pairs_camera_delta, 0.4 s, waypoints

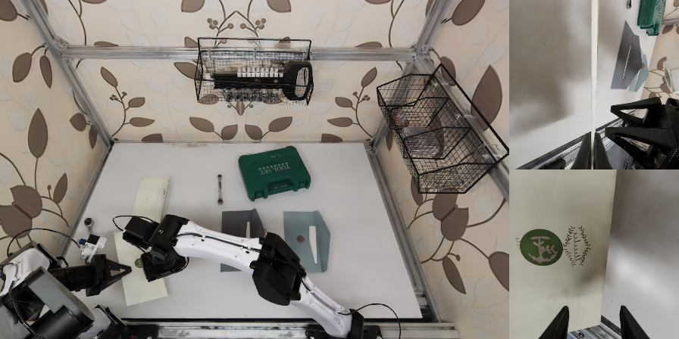R -260 288 785, -33 64 70, 84 -15 53, 45. L -351 277 772, 72 9 69, 55 -68 -49, 2. Camera 887, 0 -63 -78

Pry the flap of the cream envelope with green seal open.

R: position x=+44 y=-36 z=-63 rotation rx=+4.5 ry=+4.0 rz=+2.2 grip=+1 | L: position x=+47 y=-16 z=-37 rotation rx=-2.9 ry=+3.2 rz=+4.3 grip=-2
